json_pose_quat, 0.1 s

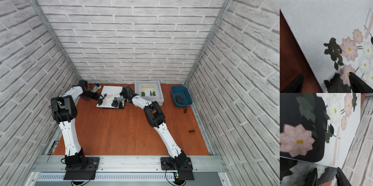R 543 114 40, 56 57 -60, 44 41 80, 33. L 520 319 38, 33 -45 -83, -47 -84 27, 76. Camera -45 -57 802, 63 -1 -78, 0 -100 1
{"right": {"position": [0.543, 0.114, 0.040], "rotation": [0.165, 0.351, 0.824, 0.413], "gripper": 0.033}, "left": {"position": [0.520, 0.319, 0.038], "rotation": [0.191, 0.934, -0.207, 0.220], "gripper": 0.076}}

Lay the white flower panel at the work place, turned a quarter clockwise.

{"right": {"position": [0.543, 0.117, 0.038], "rotation": [0.161, 0.353, 0.827, 0.407], "gripper": 0.032}, "left": {"position": [0.520, 0.308, 0.031], "rotation": [0.192, 0.934, -0.206, 0.218], "gripper": 0.075}}
